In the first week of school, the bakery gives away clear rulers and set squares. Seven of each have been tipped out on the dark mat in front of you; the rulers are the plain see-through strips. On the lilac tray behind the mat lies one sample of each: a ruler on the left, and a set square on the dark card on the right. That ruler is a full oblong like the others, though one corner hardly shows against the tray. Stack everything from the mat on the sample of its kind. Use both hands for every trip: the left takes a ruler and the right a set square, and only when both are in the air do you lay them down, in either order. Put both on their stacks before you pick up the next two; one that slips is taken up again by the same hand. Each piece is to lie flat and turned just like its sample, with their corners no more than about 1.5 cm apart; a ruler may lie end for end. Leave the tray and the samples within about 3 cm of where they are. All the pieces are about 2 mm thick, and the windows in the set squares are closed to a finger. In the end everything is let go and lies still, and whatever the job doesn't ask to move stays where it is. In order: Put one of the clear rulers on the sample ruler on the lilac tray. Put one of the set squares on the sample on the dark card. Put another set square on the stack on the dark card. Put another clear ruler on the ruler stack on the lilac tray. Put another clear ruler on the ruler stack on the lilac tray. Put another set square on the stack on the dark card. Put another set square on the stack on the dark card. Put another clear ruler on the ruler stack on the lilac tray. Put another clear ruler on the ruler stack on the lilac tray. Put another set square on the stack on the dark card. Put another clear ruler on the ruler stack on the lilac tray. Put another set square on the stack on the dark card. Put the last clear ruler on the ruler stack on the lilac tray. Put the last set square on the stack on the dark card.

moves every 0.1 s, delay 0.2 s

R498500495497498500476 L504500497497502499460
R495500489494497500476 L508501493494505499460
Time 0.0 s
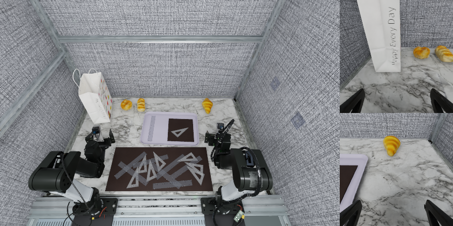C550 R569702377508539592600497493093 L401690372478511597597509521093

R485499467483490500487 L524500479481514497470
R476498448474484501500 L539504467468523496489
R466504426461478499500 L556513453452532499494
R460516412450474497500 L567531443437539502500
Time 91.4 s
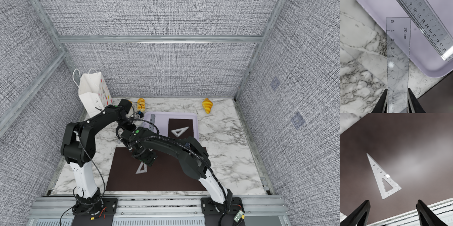C550 R466705328498600497589500455069 L442708381518597517569500428027

R496538504502496500500
R497526506
R495516508
R495509507
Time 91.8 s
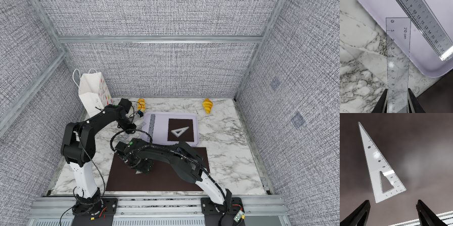C550 R463715323501600498593499464069 L443707381518597517570500429027

R498507506
R500507505
R501507504
R501507504
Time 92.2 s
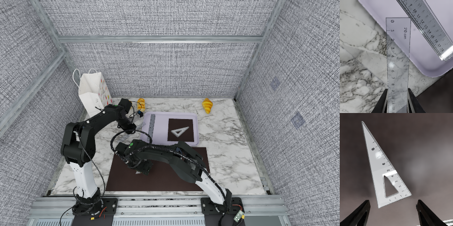C550 R461717324498600499593502464069 L443707380518597517570499429027

R501506503
R501504503
R501501502
hold
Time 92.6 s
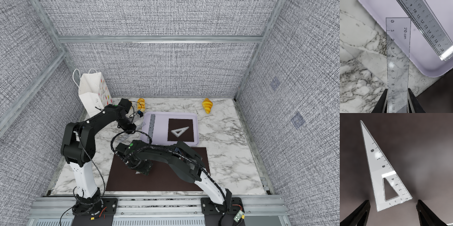C550 R461718324499600499594501465069 L443707380518597517570499429027

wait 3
R501504501
R501509502
R501511502
R501512502
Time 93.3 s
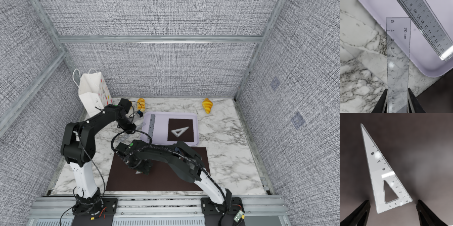C550 R461719324499600499594501465069 L442707380518597517570499429027

R501510501
R502510501
R502510501499501499474
R502510501499501499474
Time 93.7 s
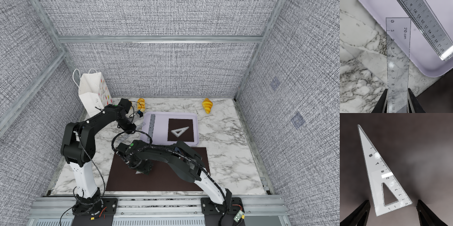C550 R462720324499600499594501465069 L442707380518597517570499429027

R501510500499501499485
R501510500499500499489
R501510500499500499489
R501510500499500499489
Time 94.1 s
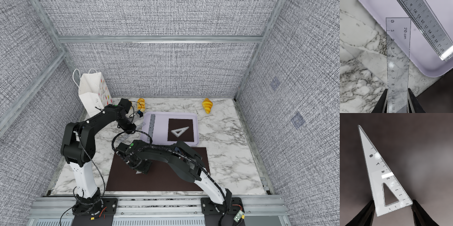C550 R462720325499600499594501465054 L442707380518597517570499429027

R501504500
R501499500
R502479501
R502460502499501499490
R510450513500506500490
R520447522500511500490
R541460539499520499490
R553465553500528501490
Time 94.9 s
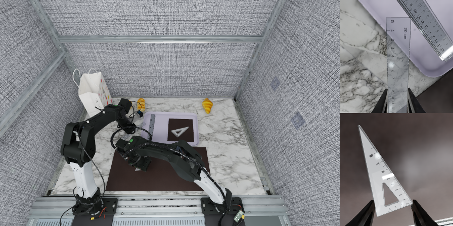C550 R462714328499600499593500463054 L442707380518597517570499429027

R558467562502533503490 L505500503500497500490
R560471563502534503490 L510500506500493500490
R555475562502534503490 L529500519500478500490
R554478561502534503490 L546500529499464501490
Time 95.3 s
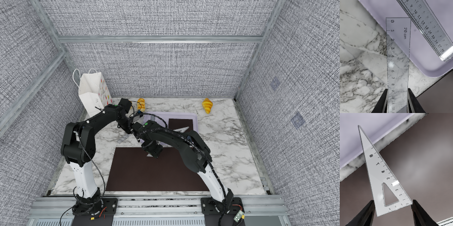C550 R479710347502600498578497438054 L443707381518597517571499430027

R553478561502534503490 L562501536499452501490
R551480562502533502490 L563502536498444502490
R542487551500529501490 L542506524496450503490
R535493539498524500490 L521510513496458504490
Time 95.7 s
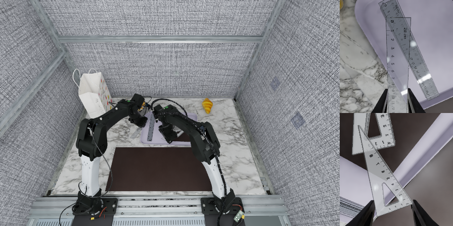C550 R499707370499600500550501414054 L460706393515596524588498453027

R520500518498515500490 L498514497494472505490
R507503504498509500490 L488515493496482506490
R498504496499504501490 L489513492497490505490
R496507496 L491513494498494505490
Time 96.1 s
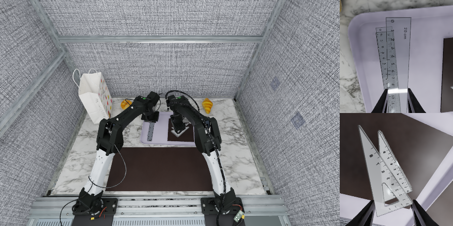C550 R512709385499600501528501404054 L472708400507596526599497486027

R495507497 L493511496499496504490
R494503499 L494511497500498504490
R494498500 L494512496500498504490
R494497499 L494510497500498504490
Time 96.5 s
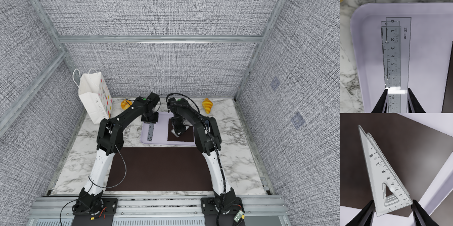C550 R513713384500600499527499404054 L471710399505597525600497491027

R495497498 L494506498500498504490
R495496498 L495503499501499504490
R495495498 L495503498500499504490
R495494498 L495504498500499504490
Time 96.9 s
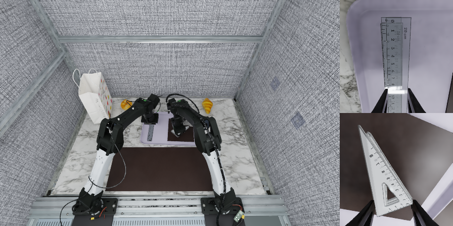C550 R513715384500600500527500404054 L471713399505597524600497491027

R495494497 L495504498500499504490
R495493497 L495504498500499504490
R495494497 L496503497
R495493497 L497504497
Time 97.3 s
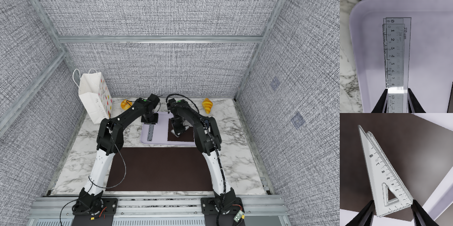C550 R512715384500600500526500404054 L470713399503597525600499492027

R496494497 L499502497
R496494497 L500501498
R497494499
R499494500 L500501498
